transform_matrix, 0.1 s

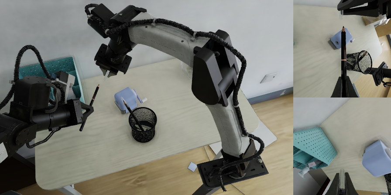R 365 19 151, 14 34 -93, -45 -82 -37, 9. L 230 91 165, 38 -66 -65, -33 -75 57, 6. Camera -122 2 740, 52 -13 -84, -23 -97 0
right matrix: 0.884 -0.446 0.137 0.365 -0.465 -0.816 0.342 0.019 -0.041 -0.366 -0.930 0.151; gripper: 0.009
left matrix: 0.863 -0.329 0.383 0.230 0.005 -0.753 -0.658 0.091 0.505 0.570 -0.648 0.165; gripper: 0.006

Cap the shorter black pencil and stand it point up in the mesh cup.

right matrix: 0.882 -0.436 0.181 0.366 -0.472 -0.800 0.370 0.022 -0.016 -0.412 -0.911 0.170; gripper: 0.002
left matrix: 0.863 -0.329 0.383 0.230 0.005 -0.753 -0.658 0.091 0.504 0.569 -0.649 0.165; gripper: 0.000
